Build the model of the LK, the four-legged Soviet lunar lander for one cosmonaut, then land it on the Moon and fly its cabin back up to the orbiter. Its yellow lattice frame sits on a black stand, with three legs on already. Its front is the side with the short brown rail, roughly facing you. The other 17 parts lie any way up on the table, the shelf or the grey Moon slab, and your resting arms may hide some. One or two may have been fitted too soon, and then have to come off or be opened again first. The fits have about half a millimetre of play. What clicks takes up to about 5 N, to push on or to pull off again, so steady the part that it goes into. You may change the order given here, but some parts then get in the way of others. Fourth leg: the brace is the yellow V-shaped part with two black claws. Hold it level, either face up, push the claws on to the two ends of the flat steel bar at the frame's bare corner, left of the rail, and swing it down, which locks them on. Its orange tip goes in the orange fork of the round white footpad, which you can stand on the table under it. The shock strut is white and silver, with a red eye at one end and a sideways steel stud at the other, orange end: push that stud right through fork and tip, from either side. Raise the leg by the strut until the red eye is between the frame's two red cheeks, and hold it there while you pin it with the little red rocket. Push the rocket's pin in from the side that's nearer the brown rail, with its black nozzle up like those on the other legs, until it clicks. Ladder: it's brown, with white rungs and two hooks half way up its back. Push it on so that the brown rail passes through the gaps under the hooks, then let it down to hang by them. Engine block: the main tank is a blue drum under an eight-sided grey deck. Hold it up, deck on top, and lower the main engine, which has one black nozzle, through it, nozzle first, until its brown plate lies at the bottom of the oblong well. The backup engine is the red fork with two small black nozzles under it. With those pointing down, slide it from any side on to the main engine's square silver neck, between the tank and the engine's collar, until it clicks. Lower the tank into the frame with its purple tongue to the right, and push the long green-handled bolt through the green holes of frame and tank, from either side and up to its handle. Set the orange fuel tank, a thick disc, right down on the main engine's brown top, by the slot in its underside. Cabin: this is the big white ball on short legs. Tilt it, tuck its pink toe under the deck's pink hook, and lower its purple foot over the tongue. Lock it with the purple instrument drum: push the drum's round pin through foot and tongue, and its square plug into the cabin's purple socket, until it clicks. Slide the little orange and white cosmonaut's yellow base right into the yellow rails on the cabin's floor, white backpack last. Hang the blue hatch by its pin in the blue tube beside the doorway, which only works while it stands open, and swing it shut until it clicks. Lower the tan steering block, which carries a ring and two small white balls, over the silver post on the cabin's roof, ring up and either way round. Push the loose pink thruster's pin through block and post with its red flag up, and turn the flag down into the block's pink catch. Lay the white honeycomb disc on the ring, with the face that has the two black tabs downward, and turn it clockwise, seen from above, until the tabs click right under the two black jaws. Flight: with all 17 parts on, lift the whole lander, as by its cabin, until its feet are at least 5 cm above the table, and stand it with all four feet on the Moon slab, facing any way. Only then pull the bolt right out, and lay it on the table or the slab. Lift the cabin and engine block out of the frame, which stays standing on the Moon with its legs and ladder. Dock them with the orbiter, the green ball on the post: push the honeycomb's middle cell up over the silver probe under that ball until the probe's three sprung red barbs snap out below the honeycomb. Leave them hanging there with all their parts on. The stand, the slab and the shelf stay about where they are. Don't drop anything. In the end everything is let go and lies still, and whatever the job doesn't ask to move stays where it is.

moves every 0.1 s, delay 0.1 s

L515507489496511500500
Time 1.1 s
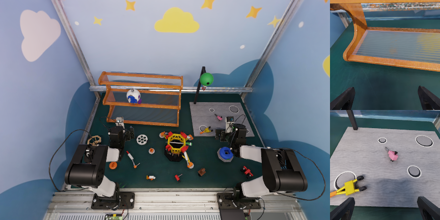C550 R597700375502556583600495501093 L440698376489544589599504510093

L530515479491521500500
L545520460488532501500
L554523446486538501500
L560519436487543501500
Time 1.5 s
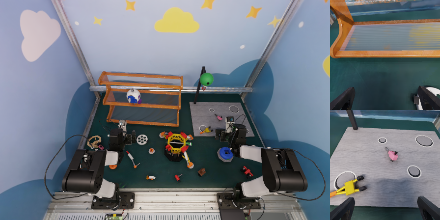C550 R597700375502556583600495501093 L449702367508551586599504488093

L564515432489545500500
L563504442496543500479
L562496451501541499479
L555505463499533500474
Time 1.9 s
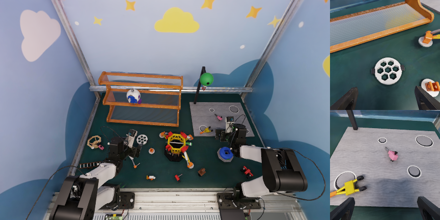C550 R597700375502556583600495501093 L467701351542552574586504449073

L548516472496527500484
L533524480492517502485
L519524488492510502493
L509511495497505501500
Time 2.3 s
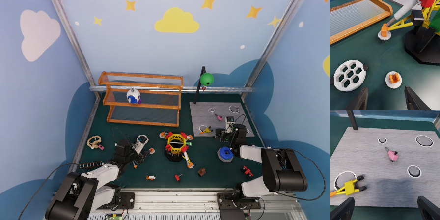C550 R597700375502556583600495501093 L479707343556559558572499431052

L505499501502503499500
L504496502503502499500
L504496501503502499500
L503497500
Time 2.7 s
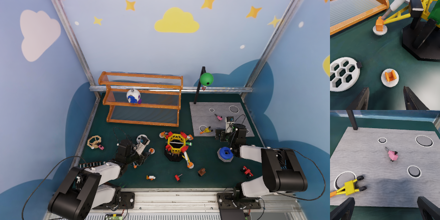C550 R597700375502556583600495501093 L480708343556559558572499431052

L503498500
L503499500
L503499500
L502499499
L502499499
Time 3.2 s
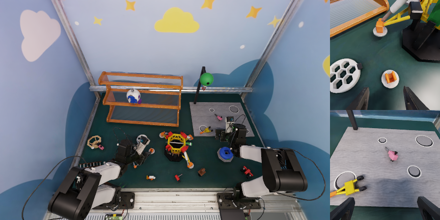C550 R597700375502556583600495501093 L480707344557558558572500430052

L502500499
L502500499
L502499499
L502500499
L502500499
L502500499
L502500499
L499500500500495500500
L496501502499488500500
L496502500499483500500
L496501499500479499500
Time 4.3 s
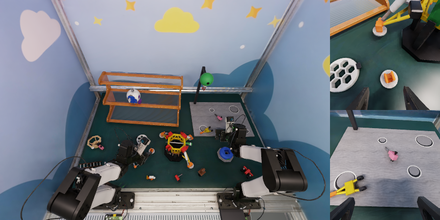C550 R597700375502556583600495501093 L481708343553559560575500434052

L497500498500480499500
L496499500501482499500
L495498502501484499500
L494499502501487499500
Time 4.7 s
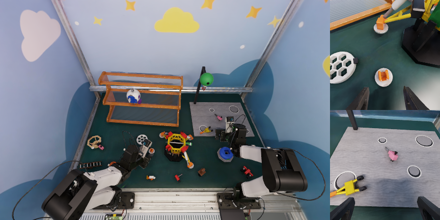C550 R597700375502556583600495501093 L483708340546559566582500443052

L496499501501489499500
L498499500501491499500
L498499500501493499500
L496499502501494499500
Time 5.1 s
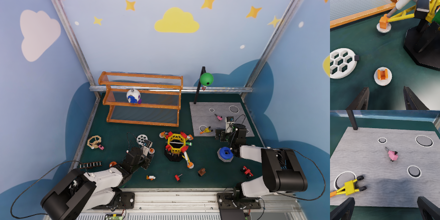C550 R597700375502556583600495501093 L483709339542559568585500448052

L495499503501495500500
L496498502501496500500
L497498502501497500500
L498499502
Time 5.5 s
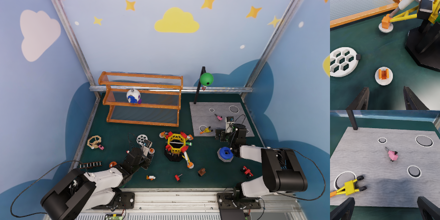C550 R597700375502556583600495501093 L483708340541559570586500450052

L498499501
L498499501
L498499501
L497499501
L497499501
L497499501
L497500501
L497500501
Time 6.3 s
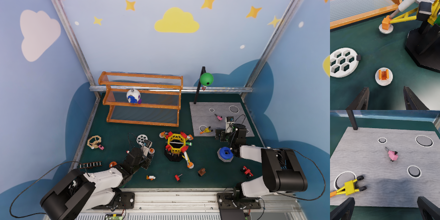C550 R597700375502556583600495501093 L483708340540559570587500450052

L497501501
L498501501
L498501501
L501501507501497498500
L505501512503495497500
L505499512504495497500
L506498513504496497500
L507493516506497496500
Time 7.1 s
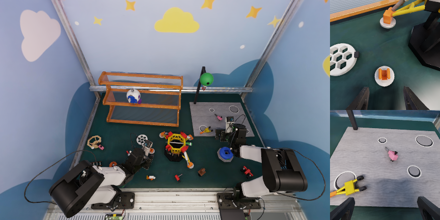C550 R597700375502556583600495501093 L483712341538560570588500452052

L507495515505498497500
L506497514504498497500
L507494515504498497500
L507495515503498498500
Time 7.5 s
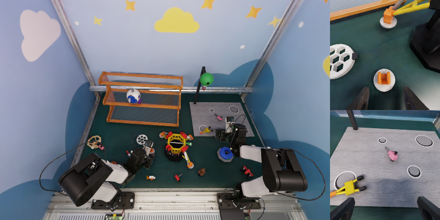C550 R597700375502556583600495501093 L484714343538560570588500452052

L506497514502498498500
L504497512502498498500
L502497509502498498500
L502495508503498498500
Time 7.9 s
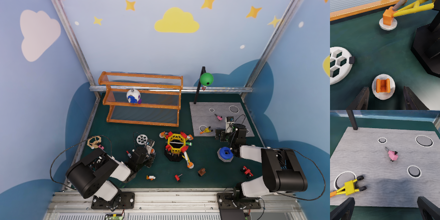C550 R597700375502556583600495501093 L485715344538560570588500453052

L503494507503499498500
L502495507
L501495506
L501496506
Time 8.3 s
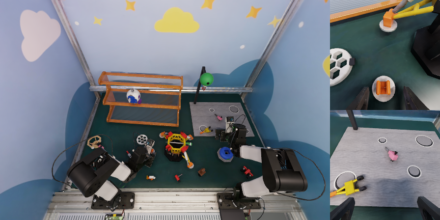C550 R597700375502556583600495501093 L486714345538559571588500453052

L501496505
L501496505
L501496505
L501496505
L501496505
L501496505
L501496505
L501496505
L501496505
L501496505
L501497505
L500498503
hold
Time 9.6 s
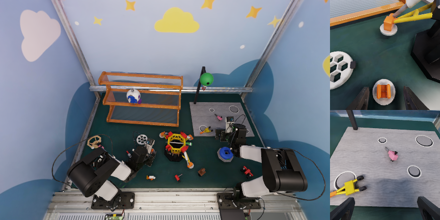C550 R597700375502556583600495501093 L486713346539558572588499453052

hold
hold
L499500500500499500460
L499500500500499500460
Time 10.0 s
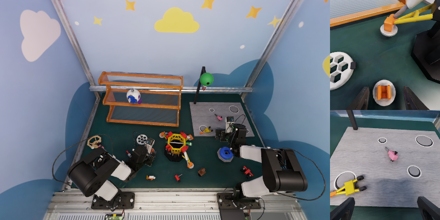C550 R597700375502556583600495501093 L486713346538558572588499453033

L499501500500499500473
L500501500499500500489
L500501500499500500490
L500501500499500500490
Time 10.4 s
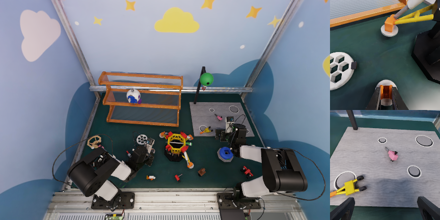C550 R597700375502556583600495501093 L486713346538558572589499454017

hold
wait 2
L500502499
L500502498
hold
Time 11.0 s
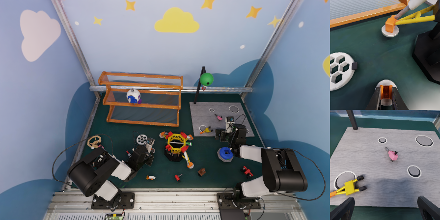C550 R597700375502556583600495501093 L486713346538558572589499454017

hold
L499501497498500501490
L498502495497500502490
L496503493495500504490
L495504491494501505490
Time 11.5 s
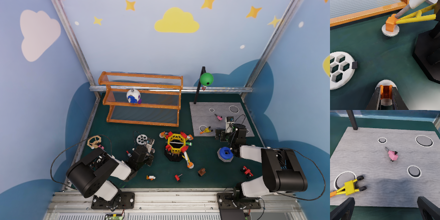C550 R597700375502556583600495501093 L485713346537559571589500454017

L499499489495504504490
L503494488496507504490
L520481483500516500490
L535470478504524498490
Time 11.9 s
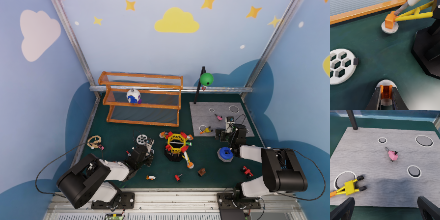C550 R597700375502556583600495501093 L486710344538562569587500452017

L549468473507529495490
L556470469509532494490
L541498472504525499490
L525519477501518502490
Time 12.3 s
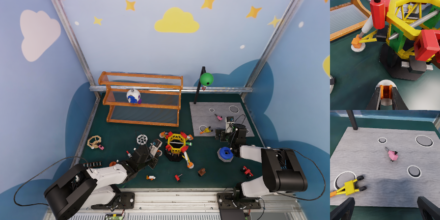C550 R597700375502556583600495501093 L500702336560555558570499429017

L510527485499510504490
L501526488498506504490
L501511492501504501490
L502502496502504499490
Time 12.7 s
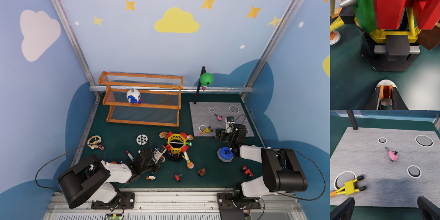C550 R597700375502556583600495501093 L501711332560561552566499425017

L503498497503503498490
L502500496502503499490
L501501495502503500490
L500502495
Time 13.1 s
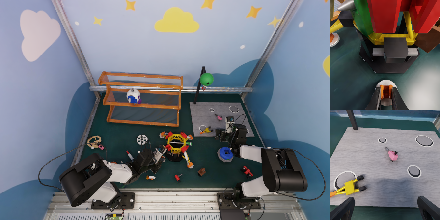C550 R597700375502556583600495501093 L502710333561560552566499424017

L499503495
L499503495
L499503495
L499503495
L499503495
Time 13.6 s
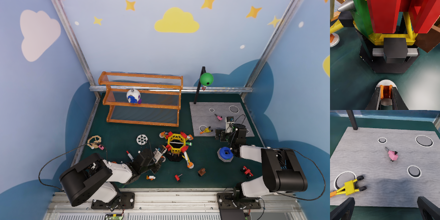C550 R597700375502556583600495501093 L502710333561559552565499424017

L500502496
L501500497
L502499498
hold
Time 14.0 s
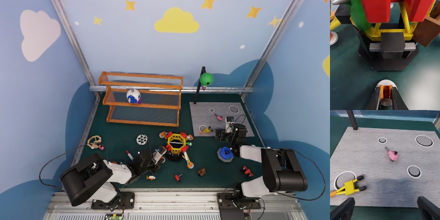C550 R597700375502556583600495501093 L502711332561559552564500423017

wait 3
L501500499501500499490
L501500499501499498490
L500503498
L499504499
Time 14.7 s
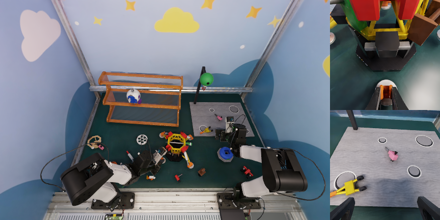C550 R597700375502556583600495501093 L502712330563559551563500422017

L499504499500498500490
hold
L500499503
L499499504500497499490
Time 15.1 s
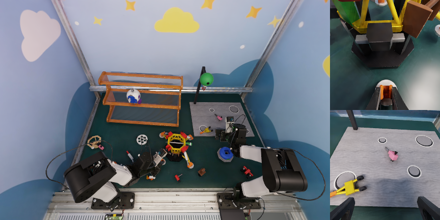C550 R597700375502556583600495501093 L502713329563559551562501422017

L498499503500497499490
L498500503500497499490
L498500503499497500490
L498500503499497500490
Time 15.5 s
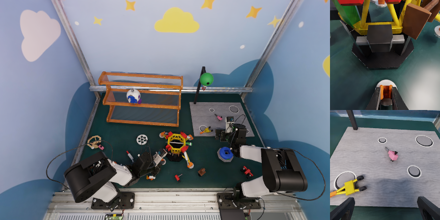C550 R597700375502556583600495501093 L502713329563558551562501422017

L498500503499497500490
L498500503499497500490
L498500503499497500490
L498500503
L498500503
L498500503
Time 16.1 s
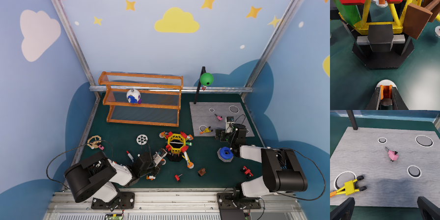C550 R597700375502556583600495501093 L502713330563559551563500422017

L499500502
hold
L500499502
L500499502
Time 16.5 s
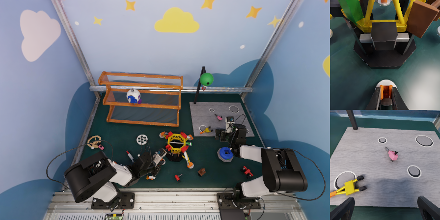C550 R597700375502556583600495501093 L502713330562559552564500423017

L501499501
hold
hold
L501499502
hold
L501499501
hold
L501499501
L501499501
L501499501
L501499501
L501499501
L501499501
L501499501
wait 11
L500501500
L500502500
L500502500
hold
hold
hold
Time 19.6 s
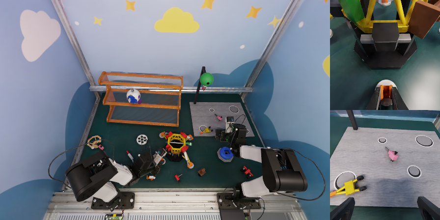C550 R597700375502556583600495501093 L502713330562559552564500423017

hold
hold
L500501499500500500521
L500501499500500500521
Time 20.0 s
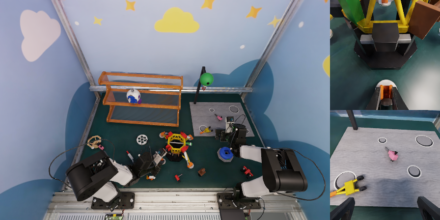C550 R597700375502556583600495501093 L502713330562559552564500423021

L500501499500500500516
hold
hold
hold
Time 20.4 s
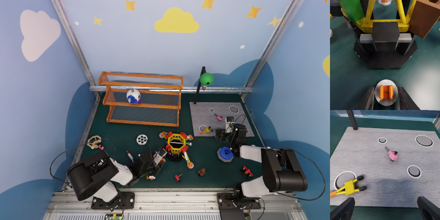C550 R597700375502556583600495501093 L502713330562559552564500423037

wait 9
R503512490491511505500 L497501498
R506525480481522509500 L495502496499500502500
R497523479476529513500 L494501495
R489513482475533515500 L494499495499500502500
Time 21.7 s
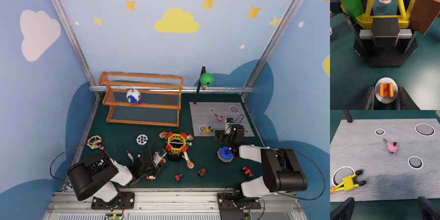C550 R596705371507567574599501490093 L501714330562559552565500424037

R481504487476535516500 L492500494498500502500
R478505485474536516500 L491502493497501503500
R477509481470538516500 L489502491497501504500
R476509477467539516500 L488503490496501504500
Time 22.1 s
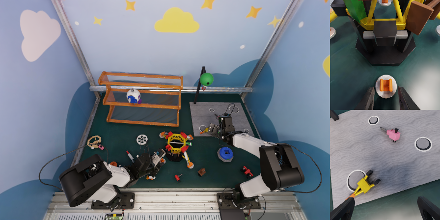C550 R585702373512581557591514461093 L500712328562559552565500424037

R475506477466541516488 L489500490497500503500
R473504477466541516488 L489498491498500502500
R470504481467540516470 L492495492499500501500
R467503484468538517476 L495494494500501500500
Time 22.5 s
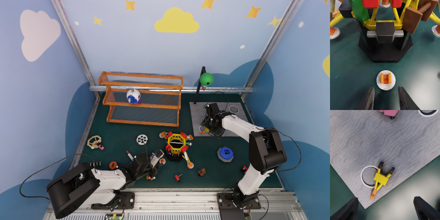C550 R575701376511595530568515429071 L498709327562558553565500424037

R470506494474532515475 L496498495
R473508502480526513487 L496503496
R484516495483518507489 L496506496498500503500
R493523486484512503500 L497505497
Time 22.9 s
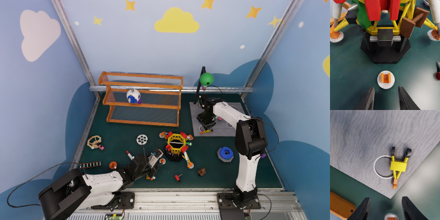C550 R565702382501599514545512411044 L498707326563557553565500424037

R499520480487507500500 L497504498
R501512483490504499500 L497503498
R502506486493502499500 L497503498
R502506487493501498500 L497503499
